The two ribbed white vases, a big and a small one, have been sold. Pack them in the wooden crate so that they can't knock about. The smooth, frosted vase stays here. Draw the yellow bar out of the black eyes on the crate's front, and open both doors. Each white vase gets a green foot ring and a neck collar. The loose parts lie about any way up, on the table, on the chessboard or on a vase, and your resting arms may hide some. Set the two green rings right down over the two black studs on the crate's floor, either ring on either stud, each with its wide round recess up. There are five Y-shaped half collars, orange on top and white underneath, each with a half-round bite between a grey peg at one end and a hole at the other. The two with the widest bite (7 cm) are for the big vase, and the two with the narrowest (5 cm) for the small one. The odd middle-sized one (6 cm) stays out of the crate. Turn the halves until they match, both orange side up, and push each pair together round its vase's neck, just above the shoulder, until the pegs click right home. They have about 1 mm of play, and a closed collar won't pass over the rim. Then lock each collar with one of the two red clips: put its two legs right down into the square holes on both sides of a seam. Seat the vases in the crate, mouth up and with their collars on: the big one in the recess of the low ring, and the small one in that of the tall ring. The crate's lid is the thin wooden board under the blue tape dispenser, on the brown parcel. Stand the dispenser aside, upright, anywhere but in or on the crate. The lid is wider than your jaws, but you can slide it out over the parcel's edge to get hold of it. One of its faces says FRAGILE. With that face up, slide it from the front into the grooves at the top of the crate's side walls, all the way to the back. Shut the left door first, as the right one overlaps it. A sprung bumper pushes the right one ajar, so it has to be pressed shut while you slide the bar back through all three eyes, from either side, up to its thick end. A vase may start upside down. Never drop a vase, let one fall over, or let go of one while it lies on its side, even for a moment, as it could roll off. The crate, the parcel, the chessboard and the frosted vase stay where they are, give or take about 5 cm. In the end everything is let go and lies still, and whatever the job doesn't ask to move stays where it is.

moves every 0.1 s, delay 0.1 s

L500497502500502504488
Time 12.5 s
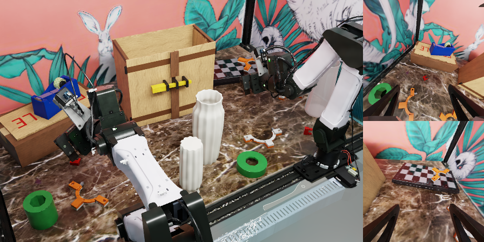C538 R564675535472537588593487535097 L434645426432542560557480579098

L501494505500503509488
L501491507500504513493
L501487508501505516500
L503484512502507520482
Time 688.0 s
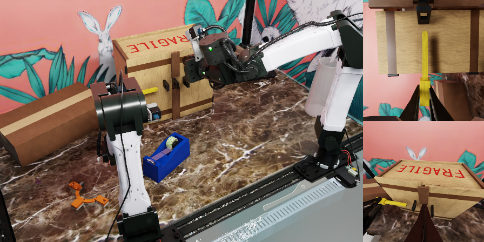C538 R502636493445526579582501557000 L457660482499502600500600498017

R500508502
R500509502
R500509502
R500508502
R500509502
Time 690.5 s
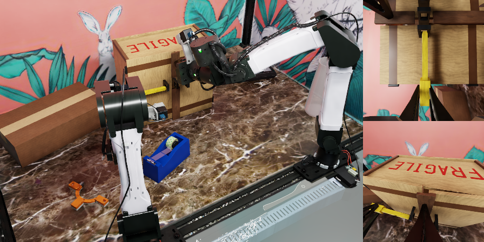C538 R496643500444528578581500559000 L463660485505500600500600500017

R495493508 L498499500
R495494507 L498499500
R495494507 L498500500
R495494507 L498500500
R495494507
R495494507
R495494506
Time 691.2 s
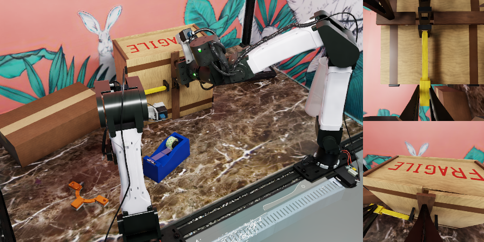C538 R496643500444528578581500559000 L463660485505500600500600500017

R497494504
R498494502
R499494501
R499495501
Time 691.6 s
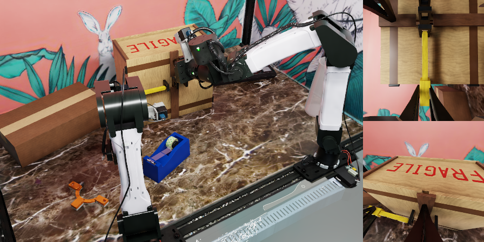C538 R495642502444528578581500559000 L463660485504500600500600500017

R499495500
R499495501
R499495501
R499495501
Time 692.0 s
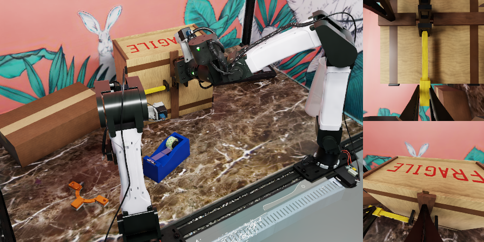C538 R495642502444528578581500559000 L463660485504500600500600500017

R499495501
R499495501
R500496501
R500498500
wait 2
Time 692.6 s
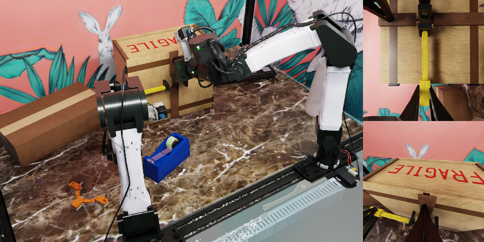C538 R494641502443527578581500559000 L463660485504500600500600500017

L501500501
L502500501499499500490
L503501502
L504501502
L503501503
L504502503
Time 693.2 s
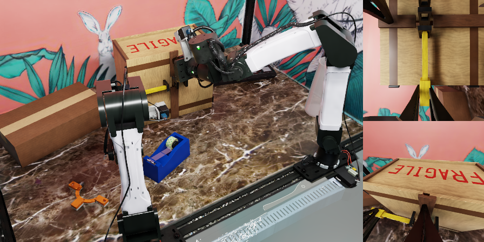C538 R494641502443527578581501559000 L464660485503500600500600500017

L505502503
L505502503
L505502503
L506502503
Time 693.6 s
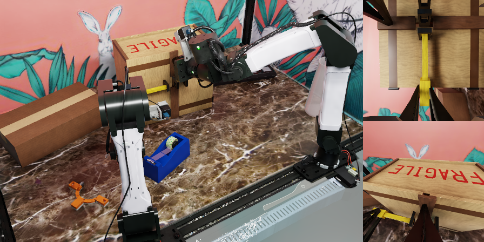C538 R494641502443527578581501559000 L465660486502500600500600500017

L504501503
L503499502
hold
hold
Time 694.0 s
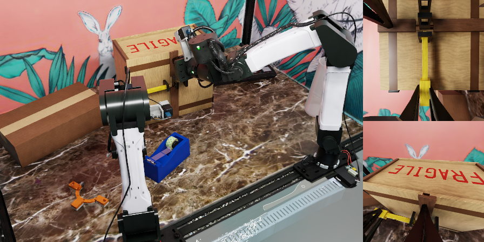C538 R494641502443527578581501559000 L466660486502500600500600500017

hold
hold
hold
hold
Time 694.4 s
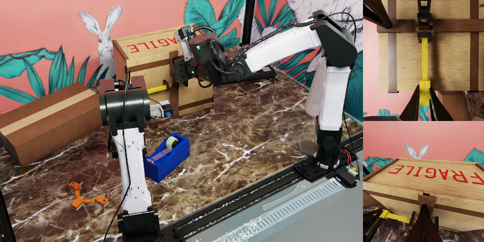C538 R494641502443527578581501559000 L467660487502500600500600499017

hold
hold
hold
hold
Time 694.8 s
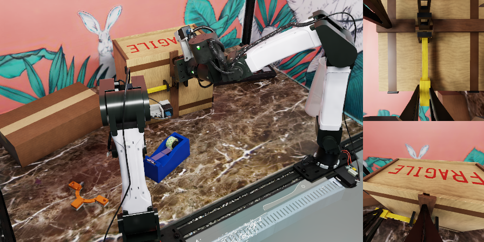C538 R494641502443527578581501559000 L467660487502501600501600499017

hold
hold
L502501501
L504503503499499500490
L507504504
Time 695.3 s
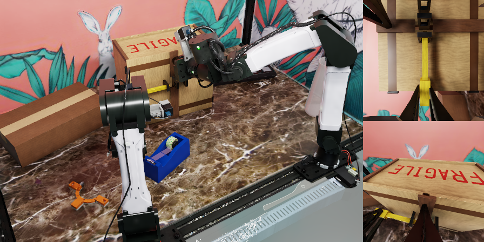C538 R494641502443527578581501559000 L467660487502501600501600499017

L508505505498499500490
L508506506
L507507506497499500490
L508507506
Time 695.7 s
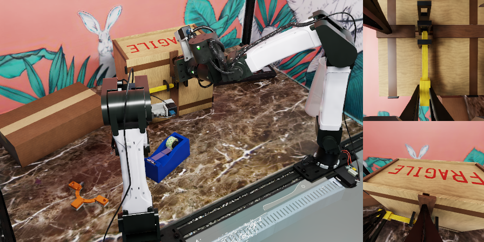C538 R494641502443527578581501559000 L470660488502502600501600498017

L507508505497499500490
L508508505
L508507505
L506507504498500500490
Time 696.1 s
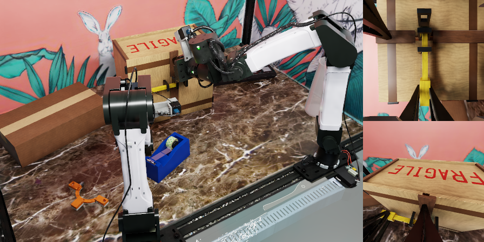C538 R494641502443527578581501559000 L473660489502503600501600497017

L503503503500501500490
L501499501502501500490
hold
hold
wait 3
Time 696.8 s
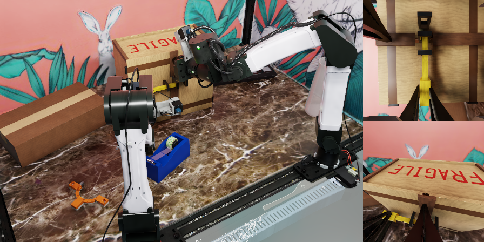C538 R494641502443527578581501559000 L473660490502503600501600497017

hold
hold
hold
hold
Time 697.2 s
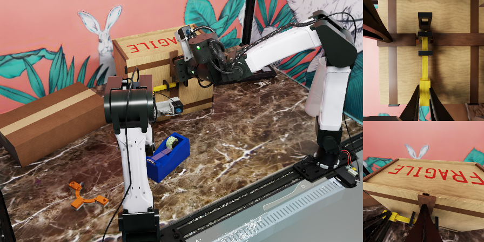C538 R494641502443527578581501559000 L474660490502501600501600499017

hold
L503501503
L506502505499499500490
L509503506
L510503506
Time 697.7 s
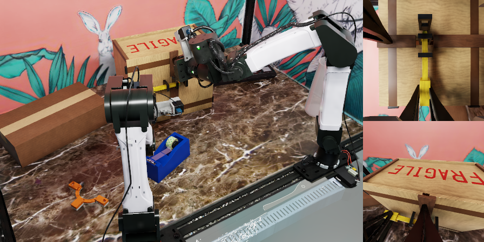C538 R494641502443527578581501559000 L475660491503501600501600499017

L509504506
L509504506
L509505505498498500490
L508505505498497500490
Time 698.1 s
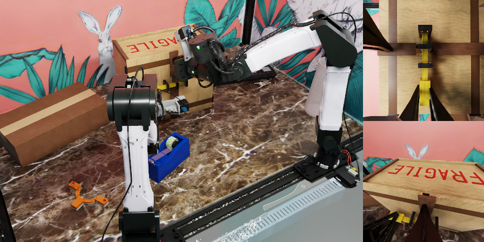C538 R494641502443527578581501559000 L479660493504501600501600499017

L508506505497497500490
L509507505497498500490
L508507504497498500490
L508507504496498500490
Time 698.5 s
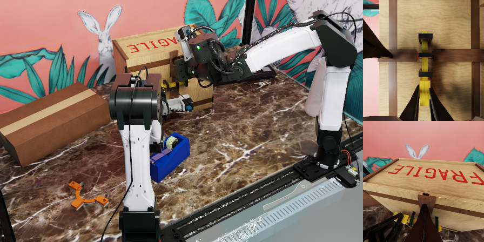C538 R494641502443527578581501559000 L482660494503500600500600500017

L508508504496498500490
L505504502498499500490
L503501500500500500490
L503501499
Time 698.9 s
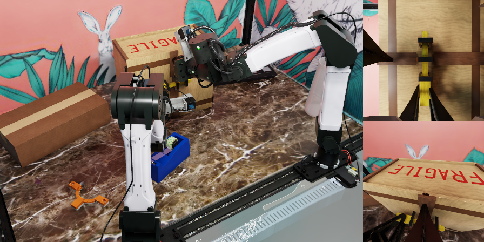C538 R494641502443527578581501559000 L483660495502500600500600500017

L503501499
L503501499
L504501499
L504501499
L503501499
L503501499
L503501499
L503501499
L503501499
L503501499
L503501499
L503501499
L503500499500500500524
L503499499500500500524
L501496490501500500518
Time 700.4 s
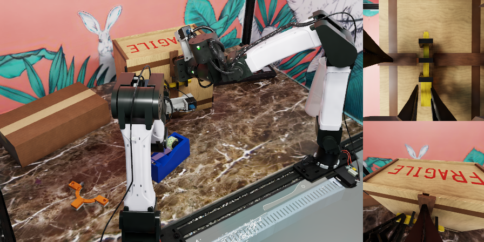C538 R494641502443527578581501559000 L485660495503500600501600500031

L493494481501498500500
R511500494499502499514 L489499468499498500500
R521500487499504498509 L490498461499499500500
R521500489499504498506 L491494472
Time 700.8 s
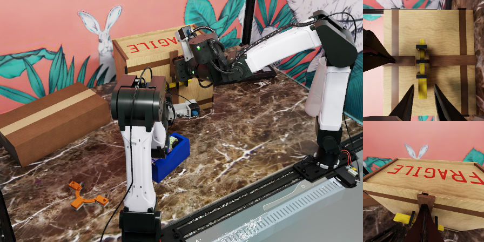C538 R497642502446528579582499557011 L486662487506502600500600498040

R518495485499502500511 L486492475499498500500
R514494483498501501513 L482490478498498500500
R513497482498500500508 L481492475497498500500
R511496483498499500509 L480495479497497500500
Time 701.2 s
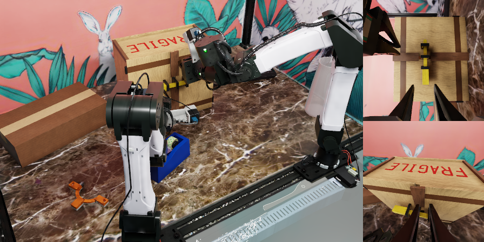C538 R501640498448528581584500555021 L486658480508501600500600499040

R509497486499499500509 L483501484496497500500
R507497488 L485504487496497500500
R505498489 L486503490496496500500
R500498492499498500500 L487503494497496500500
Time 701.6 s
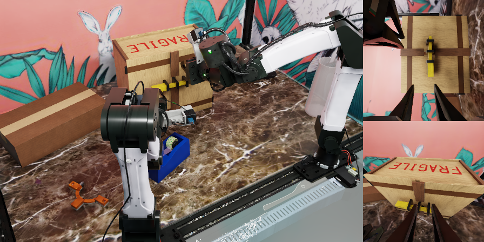C538 R504639495448528581584500555029 L484655475508500600500600500040

R496498495499497501500 L488503498497496500500
R493498497500497501500 L488503500498495500500
R491497497500496501500 L488502501498495500500
R489496498500496501500 L487501502498495500500
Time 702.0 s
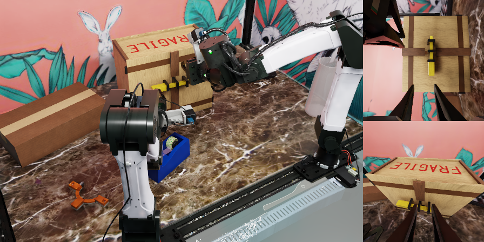C538 R504639494447527581584500555029 L484655474508499600500600501040

R489497498500496501500 L488501502498495500500
R490498498499496501500 L488501502498495500500
R490498497499496501500 L488501502498495500500
R490498497499496501500 L488501501498495500500
